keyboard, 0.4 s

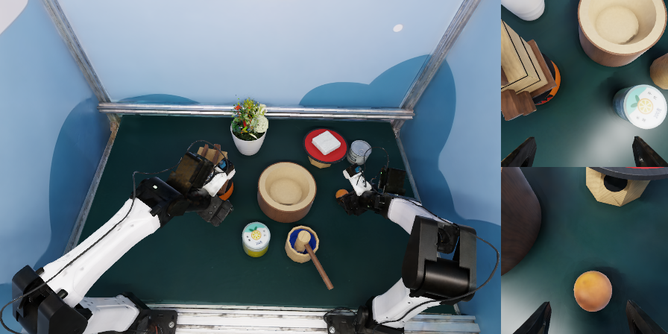R 330 848 462, -32 76 56, 87 0 50, 69. L -85 701 366, 36 84 41, 75 0 -67, 86. Camera 901, 1 83 56, 100 -1 0

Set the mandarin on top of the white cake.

R> a4 f11 w5 x1
